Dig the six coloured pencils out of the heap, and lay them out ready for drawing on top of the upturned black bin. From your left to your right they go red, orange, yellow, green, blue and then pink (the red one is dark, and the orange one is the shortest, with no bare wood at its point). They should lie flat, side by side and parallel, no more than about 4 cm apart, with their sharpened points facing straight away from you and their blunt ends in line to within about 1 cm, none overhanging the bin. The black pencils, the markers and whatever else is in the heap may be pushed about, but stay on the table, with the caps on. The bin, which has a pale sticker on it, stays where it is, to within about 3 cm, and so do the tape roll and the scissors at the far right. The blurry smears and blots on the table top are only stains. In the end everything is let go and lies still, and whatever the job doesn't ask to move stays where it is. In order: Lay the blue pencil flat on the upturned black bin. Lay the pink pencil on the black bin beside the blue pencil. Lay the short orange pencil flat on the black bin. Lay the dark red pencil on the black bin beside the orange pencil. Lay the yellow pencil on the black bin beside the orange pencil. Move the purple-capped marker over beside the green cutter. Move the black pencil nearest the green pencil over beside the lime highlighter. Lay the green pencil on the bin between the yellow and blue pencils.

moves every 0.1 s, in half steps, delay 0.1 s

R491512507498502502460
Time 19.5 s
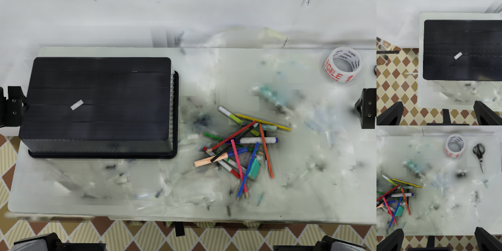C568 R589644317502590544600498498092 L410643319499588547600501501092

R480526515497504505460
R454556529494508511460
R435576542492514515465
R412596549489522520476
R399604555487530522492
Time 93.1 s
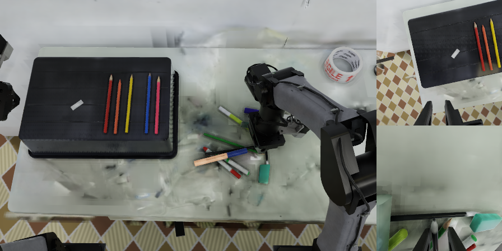C568 R545717319499597475518476405024 L410651325509592539598500478018

R501506504
R501504504
R501504506
R501504506
R501504504
R501504504
R501504504
R501504504
R499504504
R499504504
R499504504
R499504504
R499504504 L513506506500508500505
R499502504 L528514514500514500505
R499506504502500500477 L563528527501532504500
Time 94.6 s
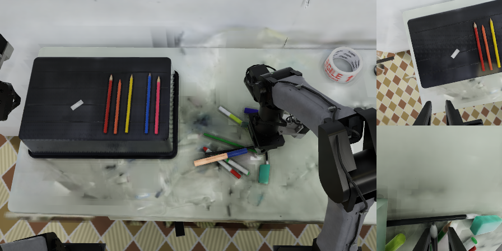C568 R545717319499597474518474405024 L411652325509592539597500477021

R499508504502500500477 L589540539499546504500
R499508508504500501492 L621546551499562508500
R498510512506498501494 L636548559501572510500
R499502522506500501494 L650548557503578510500
R500494530507500503494 L651544552505578509500
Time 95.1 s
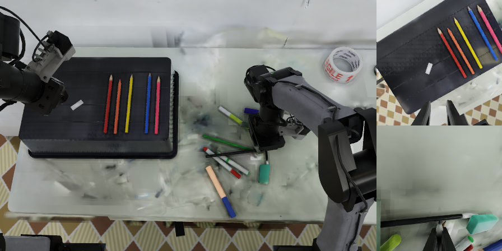C568 R546717318499596472517472406007 L438662333521594529580501440022

R502476540509500503494 L653536548509578509500
R504462544509500503494 L658526545513578506500
R514432551510504501494 L661526535515576504500
R520406550510508499494 L662532527512574502500
R535406574516518496494 L660544513510572502500
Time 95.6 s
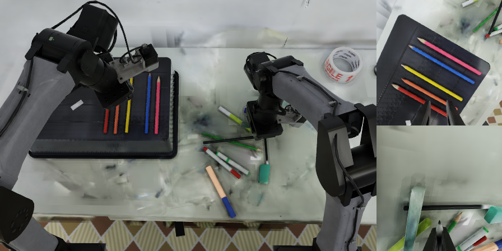C568 R544711330495598481516482403007 L471673338527595517540505409022

R550420594521528493494 L658550505508570501500
R564476604523536491494 L656558491508568501500
R568522603525540488494 L655560483508566499500
R556552575519532489494 L651566471506562497500
R538556565521524491494 L648572464505560495500
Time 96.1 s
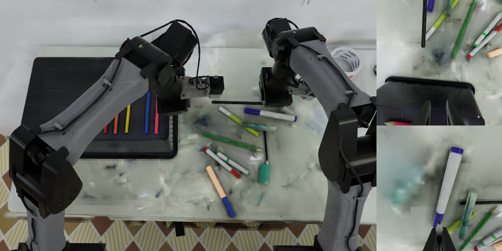C568 R551707348495600494500494400007 L499686335529595508502508400022

R525540545515516494494 L633572458503554495500
R520532523509510495494 L621570456503550495500
R519530507501508494494 L588556467501536496500
R520530497497506492494 L559546477499526496500
R519520495497506492494 L531538489495516497500
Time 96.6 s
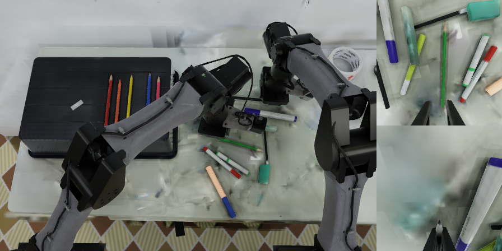C568 R553717354496600499494499400007 L522702326528596500471509405022

R519508495499506494494 L516534498494510499500
R518500497501506494494 L510522501493506497500
R518500497501506494494 L510510501495506497500
R518500497501506494514 L508502499495504495500
R518500497501504494513 L508500499495504495500
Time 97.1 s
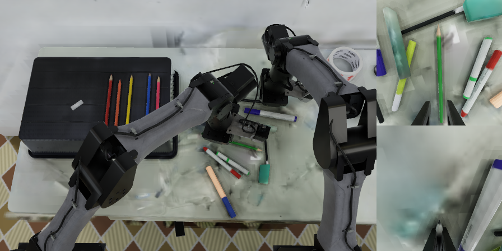C568 R553718354497600498493498400008 L524707325526597499468507406022

R518500495501504494510 L508500499495504495500
R517500491497504494500 L508500497495504497500
R518486495501504496500 L506500499495504497500
R516470500506504497500
R515452504512504498500 L497502496
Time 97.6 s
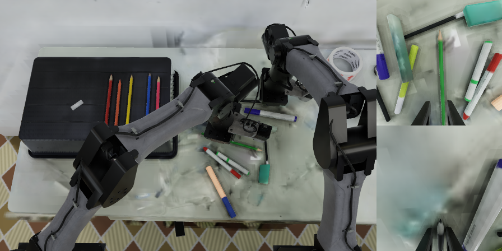C568 R553718354497600499493499400019 L525707325528596498466508406022

R515432508516502500500 L495502497
R519414505520494499500 L494502501
R517394508522486501500 L494502501
R525366492526462498500 L494502501
R535350479526440496500 L496502501
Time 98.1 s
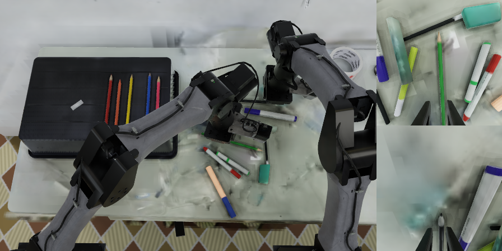C568 R555713355497600504495503400019 L526707325529596497466507406022

R553330446527412488500
R564318424530390481500
R568330399530374473500
R564344387531366467500
R557380378528362459500
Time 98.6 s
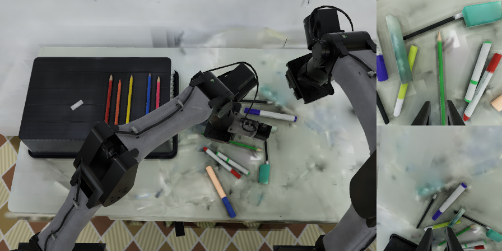C568 R565685345496598520546520414019 L525707325529596496466507406022

R553404377527360453500
R543436384527368450500
R537454395527378450500
R523470424524402458500
R517476449521422465500
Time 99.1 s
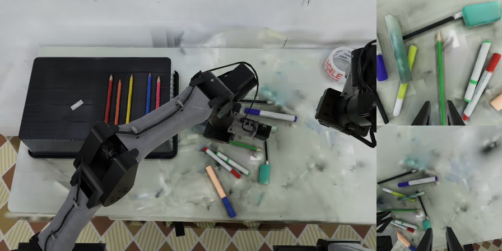C568 R575672322499595532595511472019 L525707325529596496466507406022

R509478478517448477500
R505478495516468485500
R503474506517482491500
R501474506516488496500
R501472506518492497500
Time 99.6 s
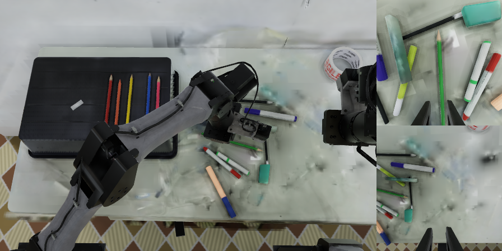C568 R576673317500595533600501497019 L525707325529596496466507406022

R501472506518494497500
R499474508516496498500
R499480508512498500500
R499492510506500501500
R499496508
